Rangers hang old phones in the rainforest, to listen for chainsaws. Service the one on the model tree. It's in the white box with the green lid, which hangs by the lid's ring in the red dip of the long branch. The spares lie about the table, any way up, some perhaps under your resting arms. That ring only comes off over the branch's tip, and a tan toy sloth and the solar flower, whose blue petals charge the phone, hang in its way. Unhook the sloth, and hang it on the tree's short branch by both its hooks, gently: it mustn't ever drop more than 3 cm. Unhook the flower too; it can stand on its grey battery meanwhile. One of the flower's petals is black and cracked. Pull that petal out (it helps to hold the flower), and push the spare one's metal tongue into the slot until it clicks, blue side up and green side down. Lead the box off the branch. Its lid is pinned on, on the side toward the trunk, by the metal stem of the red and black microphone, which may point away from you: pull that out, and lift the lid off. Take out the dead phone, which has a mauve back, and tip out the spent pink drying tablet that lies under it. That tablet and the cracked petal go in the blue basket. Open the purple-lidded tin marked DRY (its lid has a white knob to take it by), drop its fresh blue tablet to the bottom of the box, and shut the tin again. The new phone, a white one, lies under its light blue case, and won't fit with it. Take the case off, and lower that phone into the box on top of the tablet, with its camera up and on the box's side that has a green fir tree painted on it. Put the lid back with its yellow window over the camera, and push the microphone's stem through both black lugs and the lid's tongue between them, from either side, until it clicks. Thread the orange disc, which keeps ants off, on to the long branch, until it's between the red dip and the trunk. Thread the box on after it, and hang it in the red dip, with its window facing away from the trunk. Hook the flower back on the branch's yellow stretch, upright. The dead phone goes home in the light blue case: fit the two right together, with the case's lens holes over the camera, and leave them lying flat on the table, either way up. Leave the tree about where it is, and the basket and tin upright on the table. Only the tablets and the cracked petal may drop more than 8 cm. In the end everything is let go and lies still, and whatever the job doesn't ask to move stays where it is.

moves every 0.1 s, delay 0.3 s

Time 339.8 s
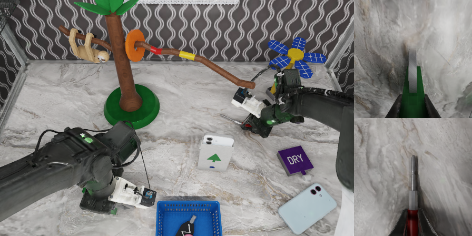C555 R551674365454584527553502585014 L460658300497600501483500401027

R533460474501488506490 L523462498496500480490
R529461473501487507490 L524462499497500479490
R522460465500485507490 L527458500498500478490
R516459459499483508490 L528456501498500477490
R511458457499483508490 L528457501498500477490
